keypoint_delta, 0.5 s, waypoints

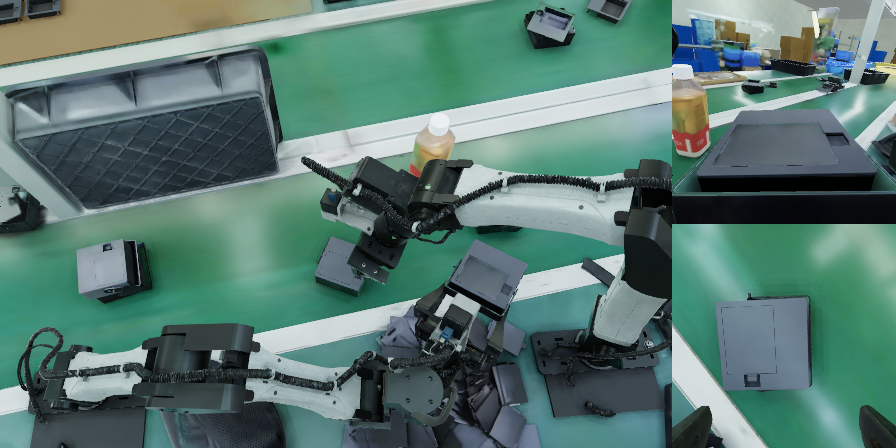R 39 793 333, -32 94 9, 40 5 91, 94. L 189 721 222, 56 -5 83, 82 -13 -56, 82. Camera 884, -2 90 43, 100 2 0

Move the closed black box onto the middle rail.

R484514483456480520451469532 L500534497484534512519506488
